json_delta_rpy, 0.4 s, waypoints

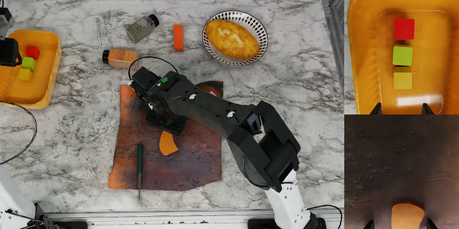R 288 -2 18, -1 0 -100, -39 -92 0, 48. L 458 428 108, 24 -3 -97, -10 -100 1, 39. Camera 4 3 863, 36 -2 -93, -1 -100 2

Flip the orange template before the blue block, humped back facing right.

{"right": {"position": {"x": -2.6, "y": -2.2, "z": -3.9}, "rotation": {"roll": -0.6, "pitch": 0.6, "yaw": 0.0}, "grip": 0.00}, "left": {"position": {"x": 22.2, "y": -31.7, "z": 28.0}, "rotation": {"roll": -9.6, "pitch": -12.4, "yaw": 6.6}, "grip": 0.93}}
